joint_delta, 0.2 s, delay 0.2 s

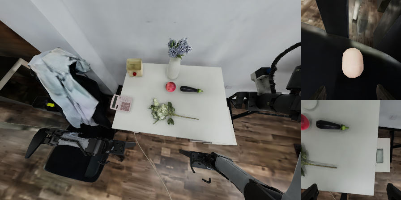R joints -12 76 96 -82 -8 -15, 278 -342 317, 48 5 -87, 10 -100 0, 92. L joints 87 184 95 55 -5 -11, 9 863 -258, -6 84 -55, 98 15 12, 67. Camera 60 -5 741, 37 11 -92, 13 -99 -7

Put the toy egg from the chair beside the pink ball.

R500494512475533545501 L498508502501501500499
